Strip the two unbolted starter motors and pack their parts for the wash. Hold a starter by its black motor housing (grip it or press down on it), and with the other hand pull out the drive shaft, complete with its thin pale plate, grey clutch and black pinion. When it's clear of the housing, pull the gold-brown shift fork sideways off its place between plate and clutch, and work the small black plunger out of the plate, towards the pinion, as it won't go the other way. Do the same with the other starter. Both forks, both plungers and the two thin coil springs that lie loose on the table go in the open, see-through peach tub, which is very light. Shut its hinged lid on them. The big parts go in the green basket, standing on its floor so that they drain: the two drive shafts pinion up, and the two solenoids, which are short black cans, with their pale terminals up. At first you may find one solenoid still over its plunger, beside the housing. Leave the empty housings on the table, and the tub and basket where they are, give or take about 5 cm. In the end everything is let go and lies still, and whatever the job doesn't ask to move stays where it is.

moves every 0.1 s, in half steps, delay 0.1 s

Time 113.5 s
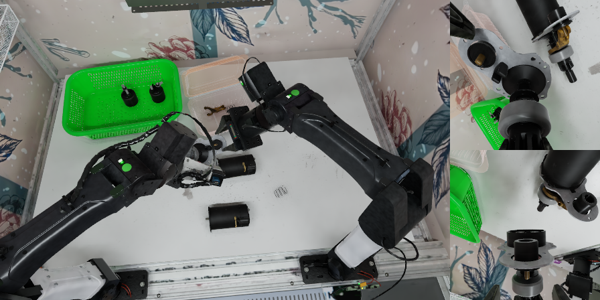C562 R493662339435576504535534413042 L471663330514580558466559427025

R488498495500496508500
R488496495498496506500
R490498495498496506500
R490498493498496506500
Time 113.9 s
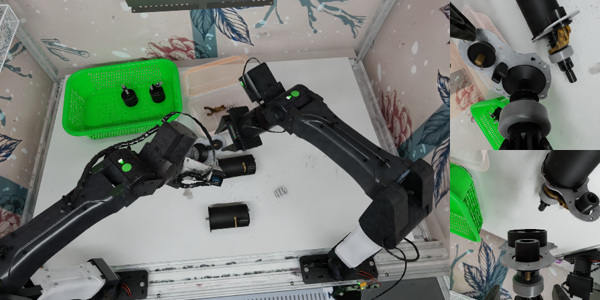C562 R493662339435575504535535413042 L471663330514580558466559427025

R490498495498496506500
R492500496
R496502498
R498504498
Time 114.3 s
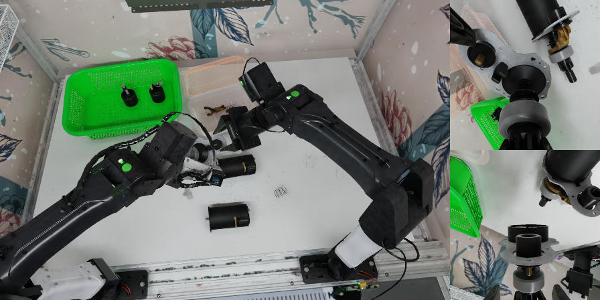C562 R492661339432574503535535413042 L471663330514580558466559427025

R500504498
R500504500
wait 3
R494512504500500498500
R488518505500500496500
R488520505
